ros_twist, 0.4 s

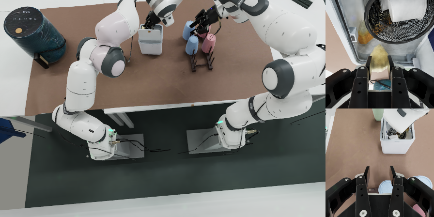R 472 -182 242, 0 71 -71, 100 -6 -7, 43. L 584 82 136, 7 58 -81, -100 8 -2, 28. Camera -221 28 1098, 29 -2 -96, -8 -100 -1

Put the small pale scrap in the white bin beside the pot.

right_twist: {linear: {x: 0.000, y: 0.000, z: 0.000}, angular: {x: 0.00, y: 0.00, z: 0.00}}
right_gripper: {position: 0.044}
left_twist: {linear: {x: -0.001, y: 0.001, z: -0.014}, angular: {x: 0.01, y: 0.00, z: 0.01}}
left_gripper: {position: 0.000}
